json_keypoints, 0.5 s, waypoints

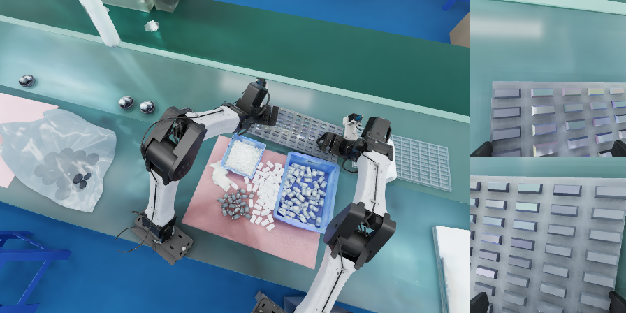R 584 -63 33, 31 49 -82, 42 -84 -34, 95. L 543 204 66, 72 -4 -69, 19 -95 26, 95. Camera 63 -7 798, 33 24 -91, 59 -81 0
{"right": {"points": [546.4, -121.3, 130.6, 560.3, -14.6, 52.4, 608.0, -111.2, 13.2]}, "left": {"points": [456.6, 209.7, 149.1, 554.2, 150.2, 81.1, 532.0, 258.5, 51.0]}}

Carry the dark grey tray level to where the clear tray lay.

{"right": {"points": [549.8, -110.7, 150.8, 565.7, -0.5, 78.2, 619.6, -93.2, 39.1]}, "left": {"points": [470.6, 201.8, 161.3, 571.7, 136.9, 104.2, 557.6, 245.5, 70.7]}}
